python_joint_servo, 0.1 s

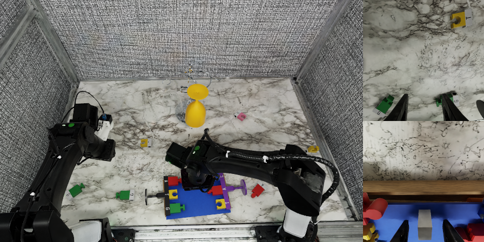R joints 61 107 76 -58 -1 56, 167 -7 54, -1 0 -100, 7 -100 0, 43. L joints 2 74 60 -61 4 12, 260 304 140, 25 -5 -97, -18 -98 1, 42. Camera -92 49 844, 57 -1 -82, -2 -100 0
right.servo_j([1.056, 1.876, 1.332, -1.020, -0.012, 0.983])
right.gripper.move(0.043)
left.servo_j([0.040, 1.285, 1.044, -1.064, 0.064, 0.207])
left.gripper.move(0.042)

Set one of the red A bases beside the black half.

right.servo_j([1.057, 1.877, 1.328, -1.009, -0.014, 0.983])
left.gripper.move(0.043)
